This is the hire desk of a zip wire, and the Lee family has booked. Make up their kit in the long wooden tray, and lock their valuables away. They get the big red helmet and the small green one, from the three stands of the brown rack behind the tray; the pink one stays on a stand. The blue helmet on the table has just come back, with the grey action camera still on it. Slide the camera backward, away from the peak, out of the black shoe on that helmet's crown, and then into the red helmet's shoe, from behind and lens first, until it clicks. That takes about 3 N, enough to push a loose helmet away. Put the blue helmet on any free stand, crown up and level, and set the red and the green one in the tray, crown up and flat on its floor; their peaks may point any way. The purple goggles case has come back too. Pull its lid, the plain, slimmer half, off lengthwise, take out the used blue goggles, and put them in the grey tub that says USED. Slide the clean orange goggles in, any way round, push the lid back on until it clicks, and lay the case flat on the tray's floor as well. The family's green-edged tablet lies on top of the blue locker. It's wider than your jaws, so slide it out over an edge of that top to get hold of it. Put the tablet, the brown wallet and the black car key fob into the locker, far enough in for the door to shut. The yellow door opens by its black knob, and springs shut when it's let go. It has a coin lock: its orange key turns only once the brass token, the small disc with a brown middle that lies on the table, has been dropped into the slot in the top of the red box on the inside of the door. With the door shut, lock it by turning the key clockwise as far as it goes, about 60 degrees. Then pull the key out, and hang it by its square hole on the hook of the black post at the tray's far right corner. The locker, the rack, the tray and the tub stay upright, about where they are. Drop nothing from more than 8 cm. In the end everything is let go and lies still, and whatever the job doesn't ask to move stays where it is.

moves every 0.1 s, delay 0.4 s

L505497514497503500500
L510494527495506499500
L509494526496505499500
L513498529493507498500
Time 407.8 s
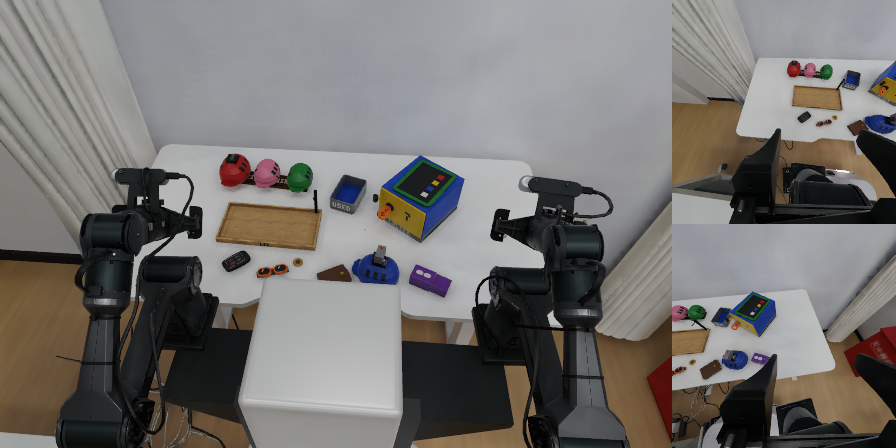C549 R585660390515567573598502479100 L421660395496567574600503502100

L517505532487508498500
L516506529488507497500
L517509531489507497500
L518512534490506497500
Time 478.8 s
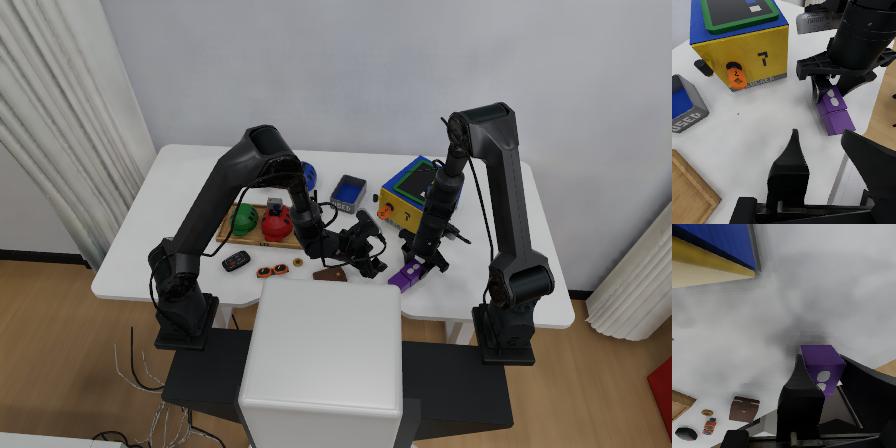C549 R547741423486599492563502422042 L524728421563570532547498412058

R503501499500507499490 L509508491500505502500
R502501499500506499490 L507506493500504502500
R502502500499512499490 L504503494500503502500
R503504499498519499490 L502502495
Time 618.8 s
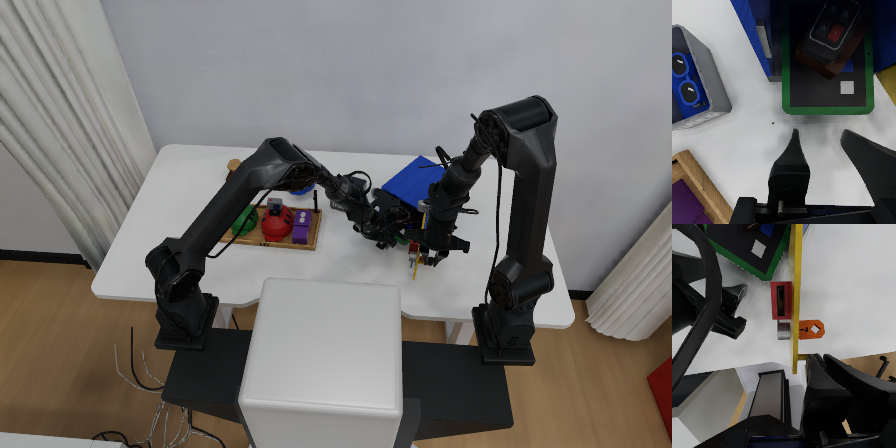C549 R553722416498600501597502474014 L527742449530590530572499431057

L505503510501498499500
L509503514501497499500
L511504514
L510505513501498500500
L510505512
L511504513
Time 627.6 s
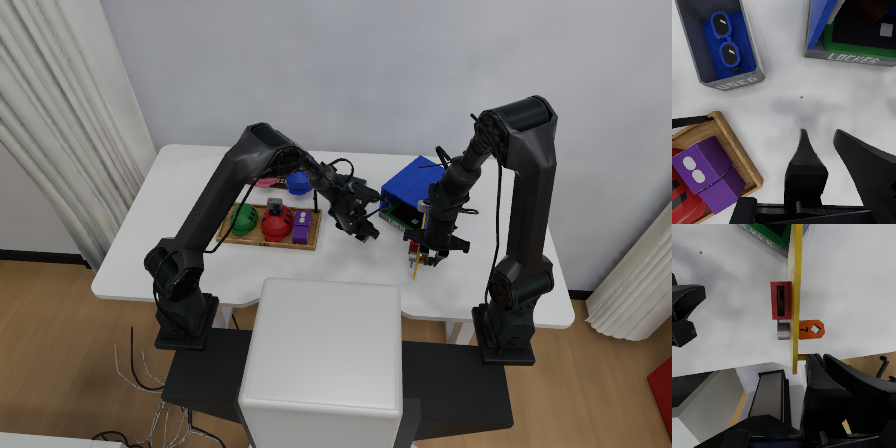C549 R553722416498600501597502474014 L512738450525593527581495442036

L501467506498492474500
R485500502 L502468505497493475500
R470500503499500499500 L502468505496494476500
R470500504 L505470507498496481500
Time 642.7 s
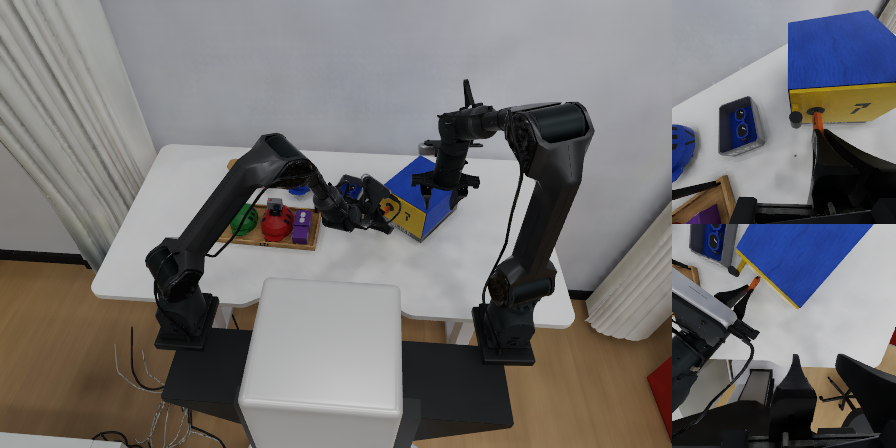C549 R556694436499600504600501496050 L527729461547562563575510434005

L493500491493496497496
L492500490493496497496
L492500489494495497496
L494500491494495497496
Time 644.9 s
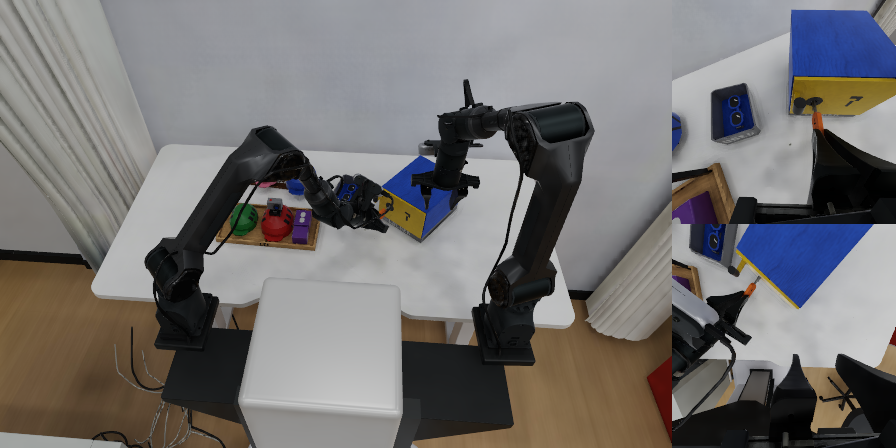C549 R556694436499600504600501496050 L524728458550566556576498434005

L478487497501509513496
L477483506501513517496
L473484509500515520496
L469490508498515521496
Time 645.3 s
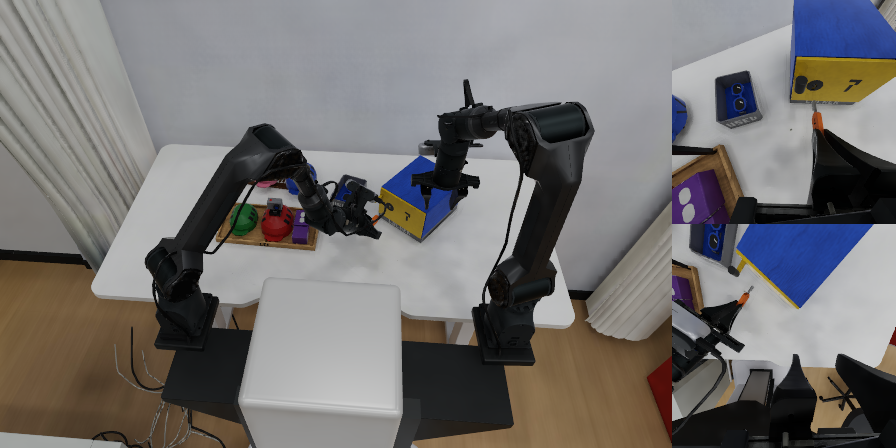C549 R556694436499600504600501496050 L519729452549568555576498435005

L469493507497517521496
L472494507493516518496
L475493508491515516496
L474493509490516515496
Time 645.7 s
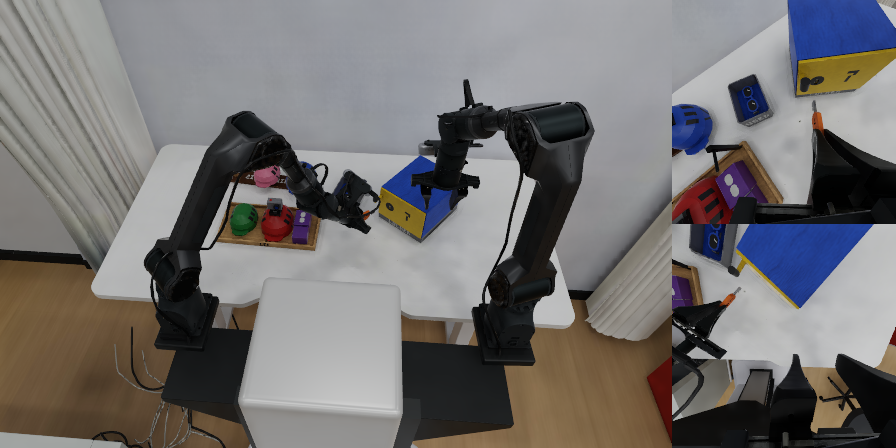C549 R556694436499600504600501496050 L512723453543576549567509426005

L472494508491519514496
L470495508491520512496
L470496509490520510496
L471496510490520508496
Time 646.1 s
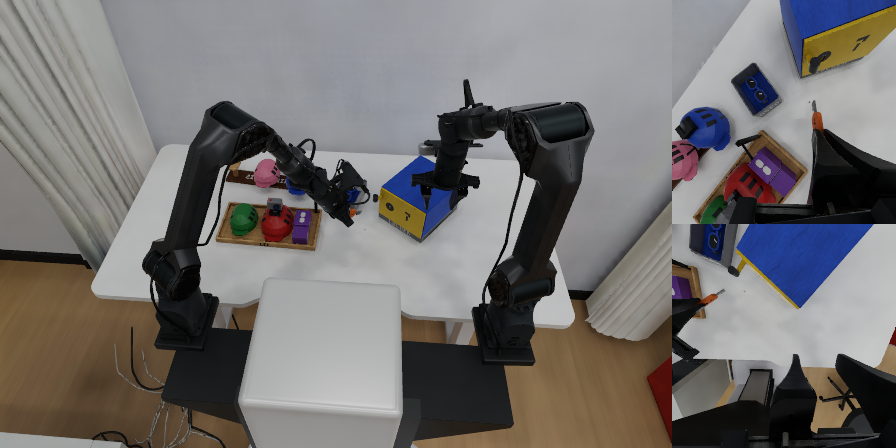C549 R556694436499600504600501496050 L503721454534587535551514415005

L472497510489520506496
L481501506492515504496
L484505505491514503496
L486507506492514502496
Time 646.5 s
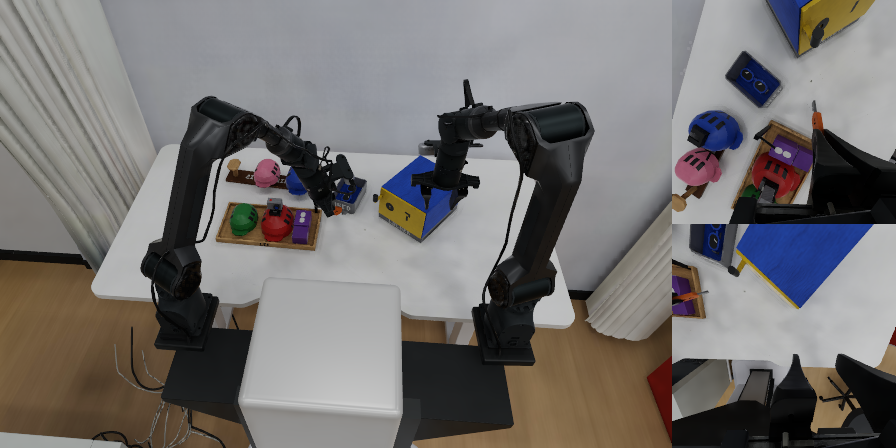C549 R556694436499600504600501496050 L493719457528594518530509405005

L486507507492514501496
L489506504494509501496
L492507504495508500496
L495507505495507499496
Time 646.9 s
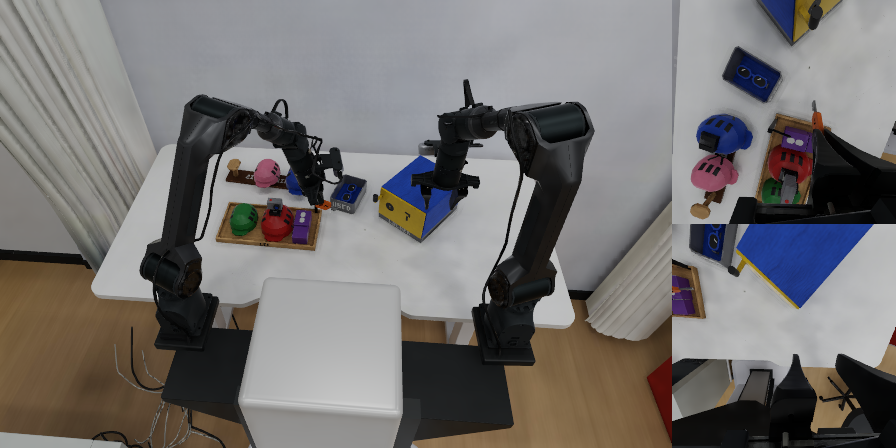C549 R556694436499600504600501496050 L487717461526596506513503401005

L495508505495508499496
L494508506495508499496
L494507506495508499496
L494507506495508499496
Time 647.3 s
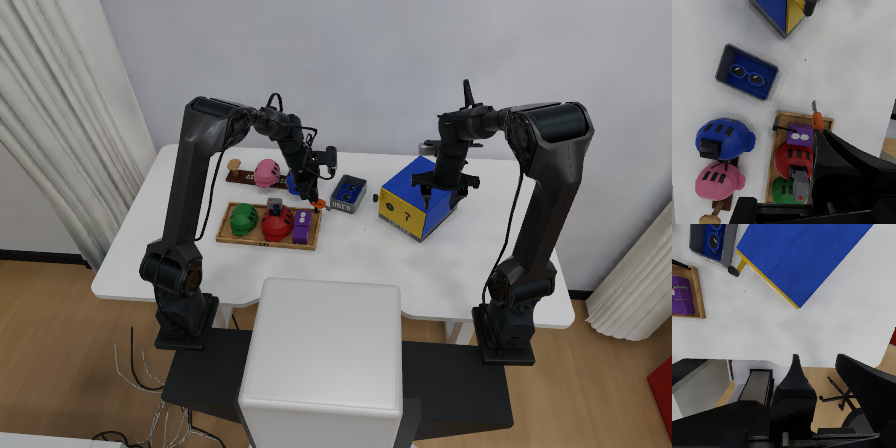C549 R556694436499600504600501496050 L483718462526597499504498400005

L496506503496505499496
L497506500497503499496
L499505499
L499505499
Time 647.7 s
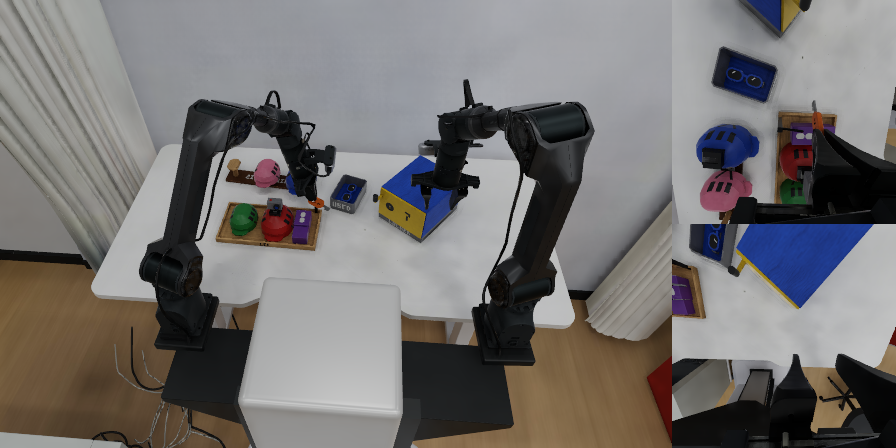C549 R556694436499600504600501496050 L482719465526596493494494400005

L499505499
L499505499
L500504499
hold
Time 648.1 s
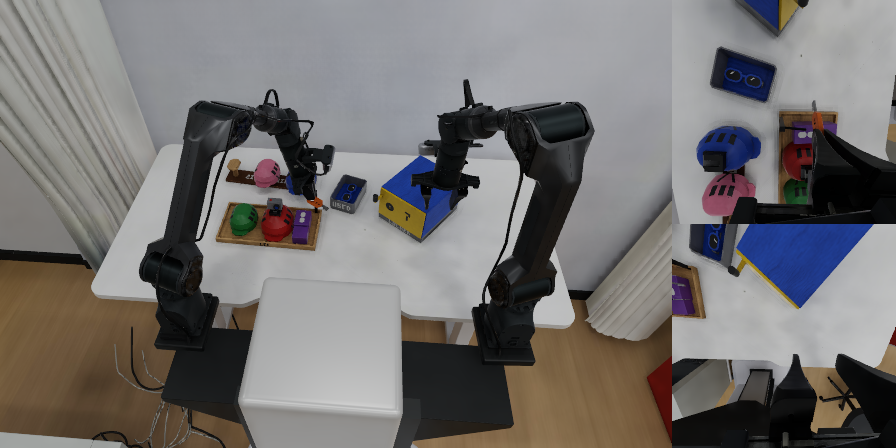C549 R556694436499600504600501496050 L481719466527596491492493401005

hold
hold
hold
L500501504
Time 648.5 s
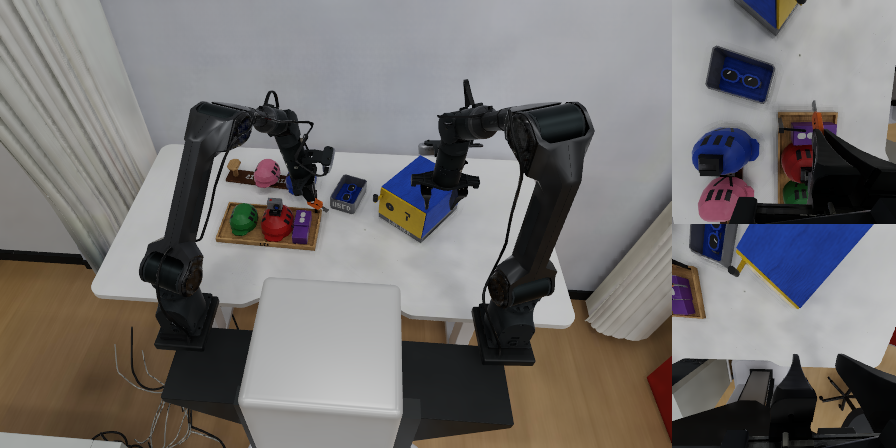C549 R556694436499600504600501496050 L481720465527596489491491401005

L500502507
L501503509
L501504510
L501504510
L500504510
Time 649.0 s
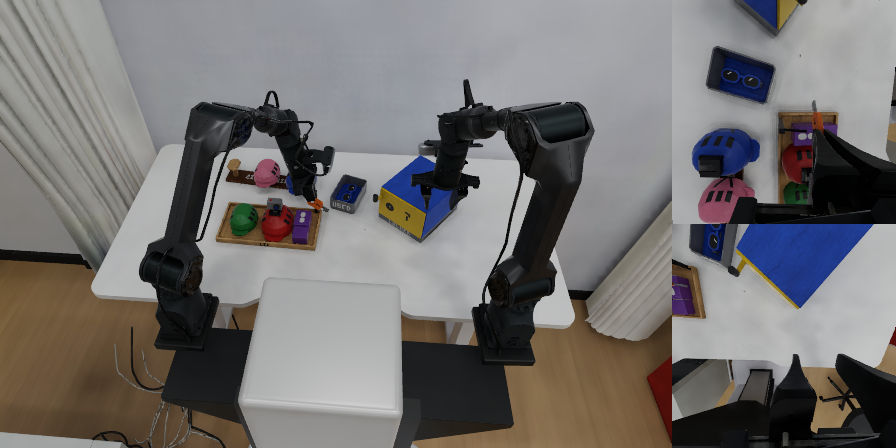C549 R556694436499600504600501496050 L481721466527596489491491401005

L499503509
L499502508
L499503508
L498503508
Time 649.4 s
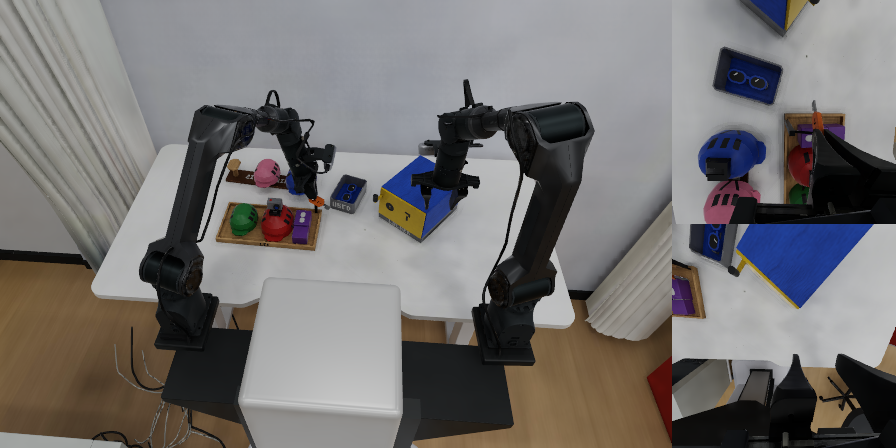C549 R556694436499600504600501496050 L482722469528595489491491401005

L498503507
L497502504
L497501502
L497501500
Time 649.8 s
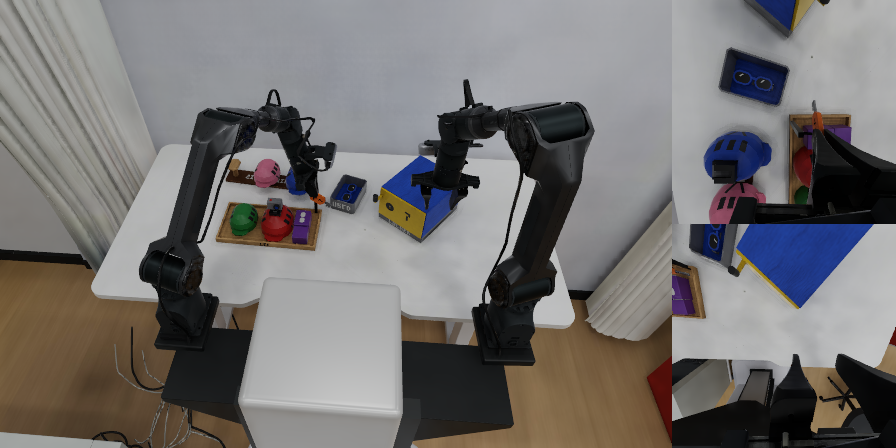C549 R556694436499600504600501496050 L483723472528595488490491401005

L497500500
L497501500
L497500500
L498500500
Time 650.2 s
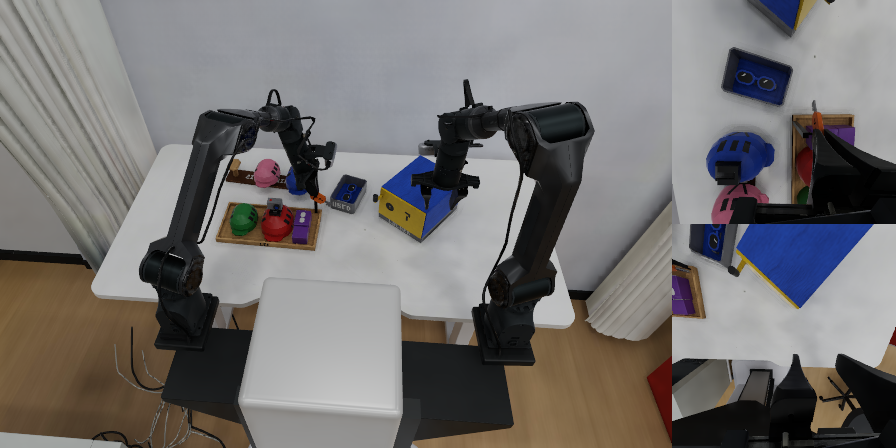C549 R556694436499600504600501496050 L483723473529595488490491401005

hold
hold
hold
hold
L500500500500500500514
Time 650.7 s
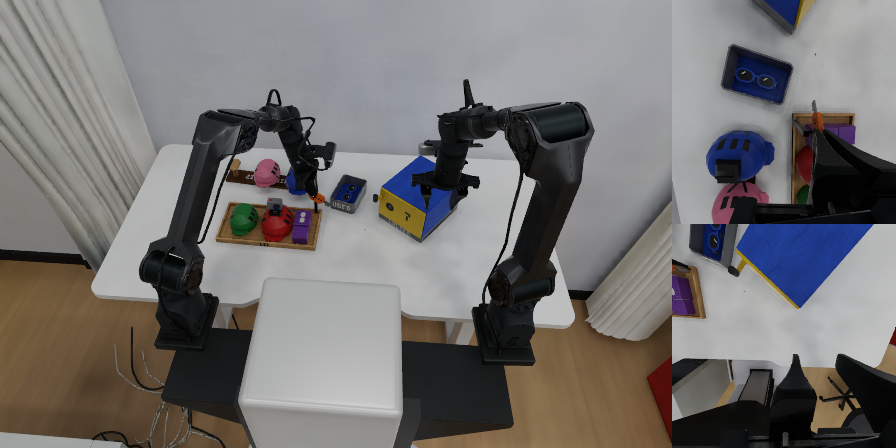C549 R556694436499600504600501496050 L482723474527595488490491401005

L500500500500500500510
L500500500500500500506
hold
hold
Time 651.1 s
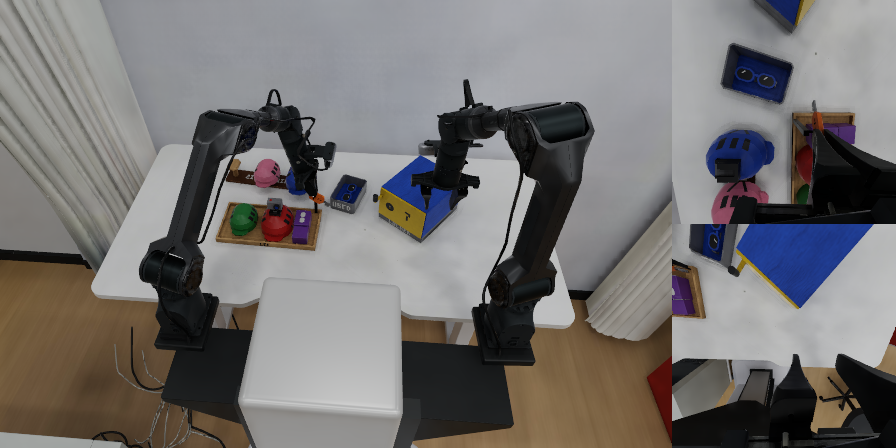C549 R556694436499600504600501496050 L482723474527596488491491401006

hold
L496485502502499500500
L492471504504498499500
L490462498504498499535
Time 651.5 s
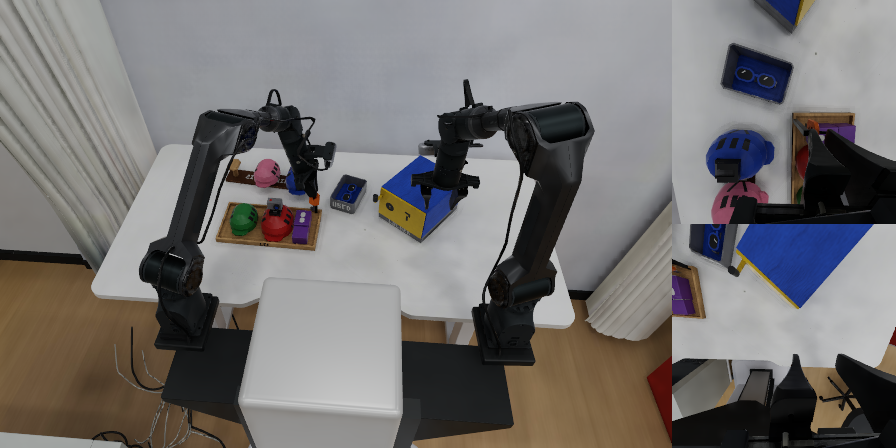C549 R556694436499600504600501496050 L482723474527596488491491401015

L488459492503498498535
L488461485502499499522
L488463482502499499500
L492475488
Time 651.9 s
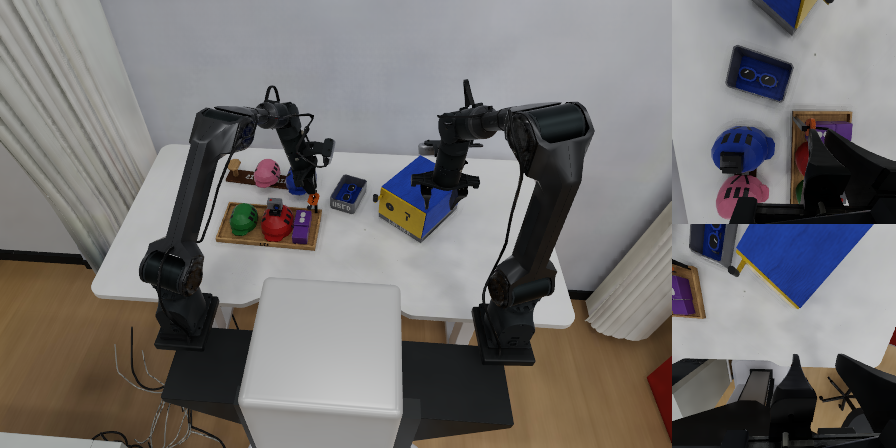C549 R556694436499600504600501496050 L481719474528596491492493401021

L496487494
L499496498
L500499498
L500499498
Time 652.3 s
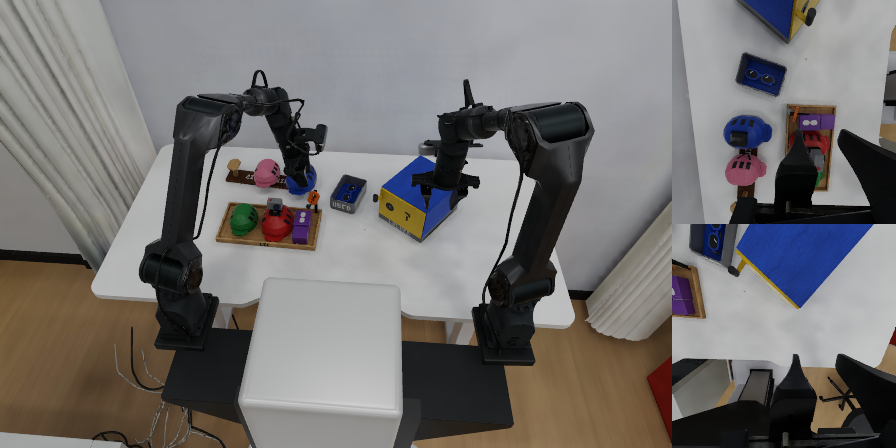C549 R556694436499600504600501496050 L477706470529596494493496400050

hold
hold
hold
hold
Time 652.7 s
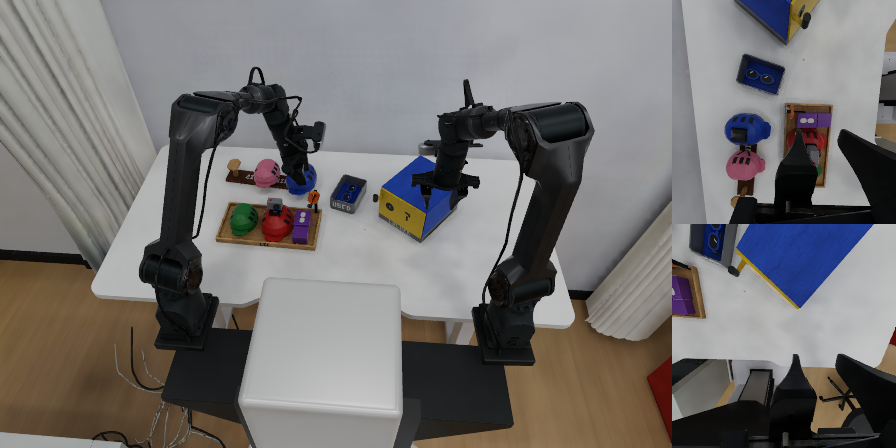C549 R556694436499600504600501496050 L476705469529596494493496400050

hold
hold
hold
hold
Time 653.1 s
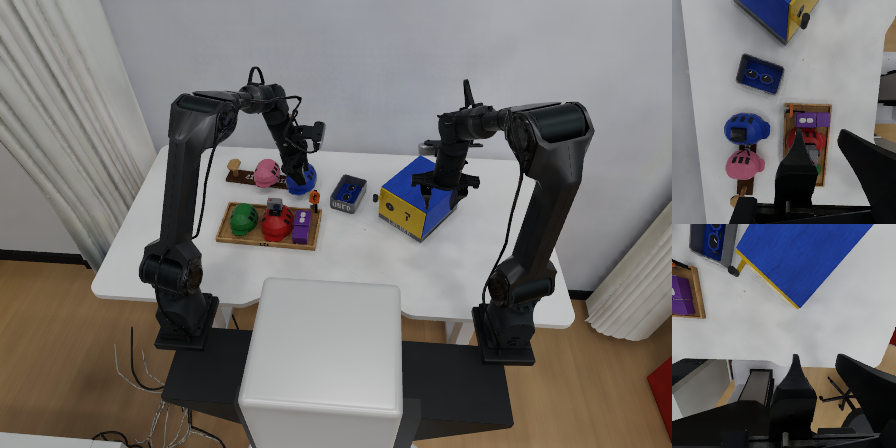C549 R556694436499600504600501496050 L476704469529596494493496400050

hold
hold
hold
hold
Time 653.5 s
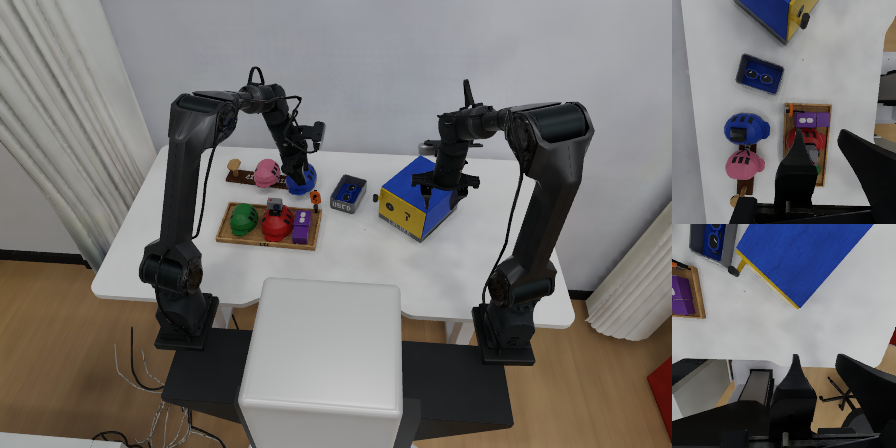C549 R556694436499600504600501496050 L476704469529596494493496400050

hold
hold
hold
hold
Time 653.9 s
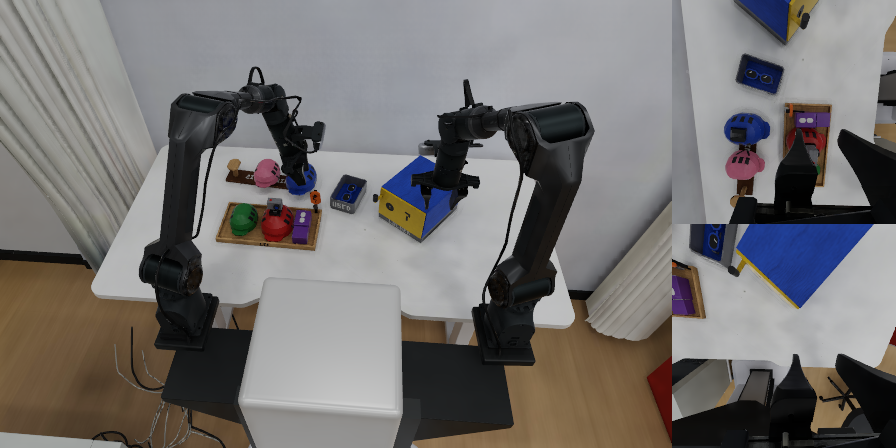C549 R556694436499600504600501496050 L476704469529596494493496400050

hold
hold
hold
hold
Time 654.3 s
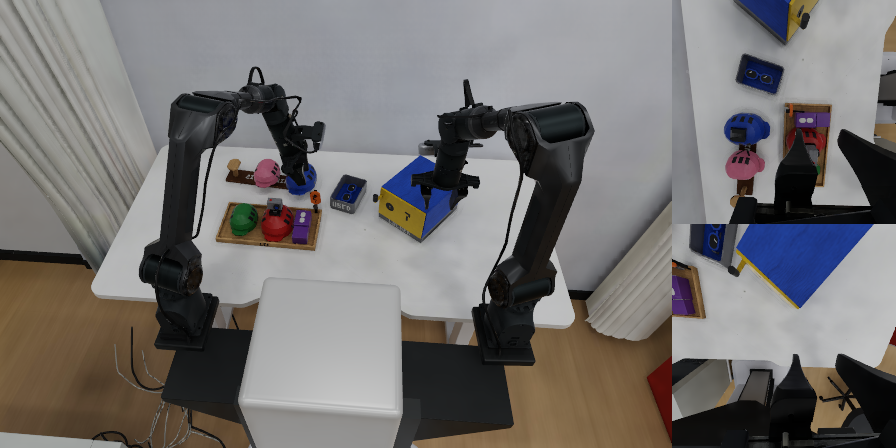C549 R556694436499600504600501496050 L476704469529596494493496400050

done
